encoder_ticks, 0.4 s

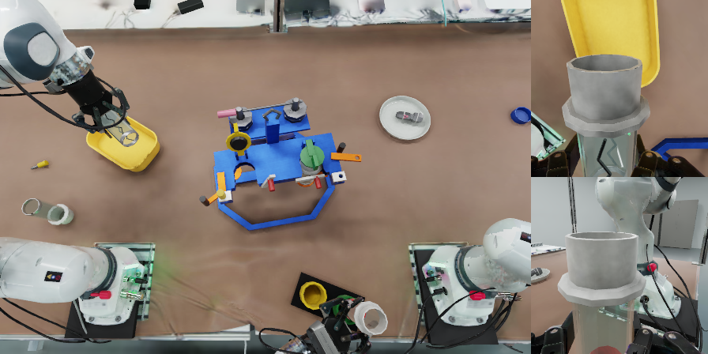R joints 151 53 -45 -96 7 58 151, -102 -197 174, 49 -86 -17, -87 -49 0, 54. L joints -7 -12 5 -137 -10 109 -48, 382 464 239, -27 -14 -95, 73 -67 -11, 53. Camera -14 30 934, 33 2 -94, 0 -100 -2
3766,2647,1538,960,2125,2703,3762,54,1964,1907,2106,484,1931,3289,1501,53

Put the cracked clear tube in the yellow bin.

3766,2647,1538,960,2125,2702,3762,14,1990,1991,2154,465,1942,3418,1622,14
